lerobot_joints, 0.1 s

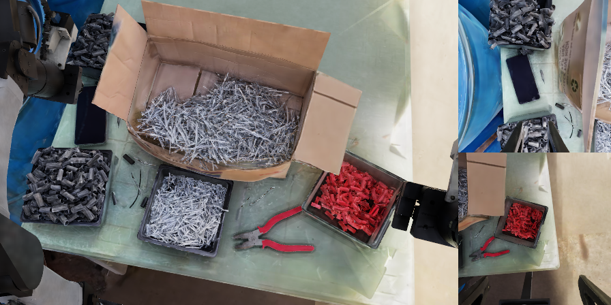R joints -13 77 98 -84 -5 -11, 273 -276 316, 45 0 -89, -1 -100 0, 93. L joints 21 97 94 -61 8 17, 385 353 222, 44 3 -90, 4 -100 -1, 27. Camera 51 -32 896, 37 9 -92, 24 -97 0
{"right_j1.pos": -12.7, "right_j2.pos": 77.2, "right_j3.pos": 97.6, "right_j4.pos": -84.2, "right_j5.pos": -5.2, "right_j6.pos": -10.7, "right_grip.pos": 100, "left_j1.pos": 20.6, "left_j2.pos": 97.0, "left_j3.pos": 93.5, "left_j4.pos": -61.1, "left_j5.pos": 7.8, "left_j6.pos": 17.3, "left_grip.pos": 29}

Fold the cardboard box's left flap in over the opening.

{"right_j1.pos": -12.7, "right_j2.pos": 77.2, "right_j3.pos": 97.6, "right_j4.pos": -84.2, "right_j5.pos": -5.2, "right_j6.pos": -10.7, "right_grip.pos": 100, "left_j1.pos": 19.6, "left_j2.pos": 99.4, "left_j3.pos": 92.8, "left_j4.pos": -58.1, "left_j5.pos": 8.5, "left_j6.pos": 16.2, "left_grip.pos": 28}
